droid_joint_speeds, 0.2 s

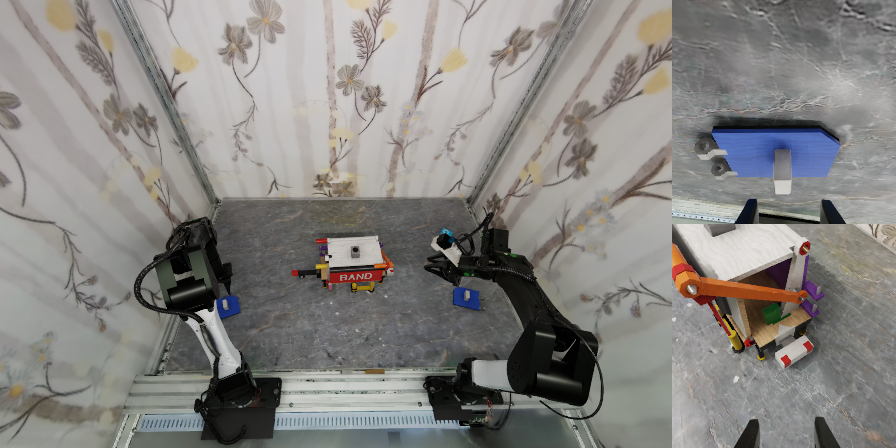R joints -12 77 55 -43 -51 -61, 309 -237 176, 41 71 -58, 87 -50 1, 30. L joints 21 119 89 -83 -1 -2, 273 418 57, -38 -11 -92, 36 -93 -4, 35. Camera -127 63 893, 64 -2 -77, -1 -100 1

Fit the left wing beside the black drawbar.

[0.00, 0.00, 0.00, 0.00, 0.00, 0.00, 0.68, 0.01, 0.14, 0.08, -0.10, -0.01, 0.03, 0.62]
